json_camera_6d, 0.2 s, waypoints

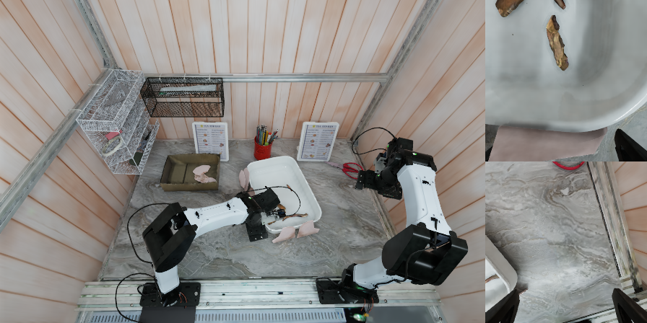R 468 105 784, 9 42 90, 94 27 -22, 94. L 52 248 849, 13 44 89, 20 87 -46, 93. Camera 879, -1 -63 -78
{"right": {"position": [0.468, 0.105, 0.784], "rotation": [0.333, -0.867, 0.370, 0.938, 0.266, -0.220], "gripper": 0.094}, "left": {"position": [0.052, 0.248, 0.849], "rotation": [0.971, -0.239, -0.029, 0.200, 0.867, -0.457], "gripper": 0.093}}

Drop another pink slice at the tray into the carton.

{"right": {"position": [0.468, 0.104, 0.784], "rotation": [0.333, -0.866, 0.374, 0.938, 0.265, -0.222], "gripper": 0.094}, "left": {"position": [0.055, 0.261, 0.865], "rotation": [0.974, -0.227, -0.020, 0.192, 0.867, -0.460], "gripper": 0.094}}
